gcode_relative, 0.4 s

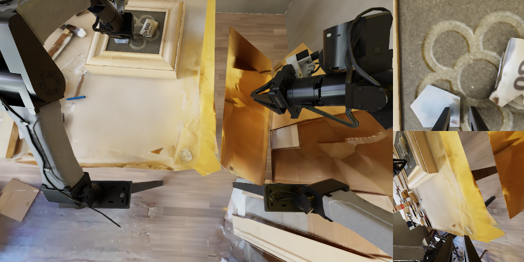R 253 -148 180, 30 58 -76, -37 -66 -65, 15. L 546 259 65, 37 -1 -93, -6 -100 -2, 25. Camera 56 -1 564, 26 1 -97, 2 -100 -1

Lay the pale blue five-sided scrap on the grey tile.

T1 G91 G1 X0.0 Y0.0 Z0.0 A0.0 B0.0 C0.0 S13.9
T2 G91 G1 X-18.4 Y-4.6 Z31.8 A0.0 B0.3 C-1.7 S25.7
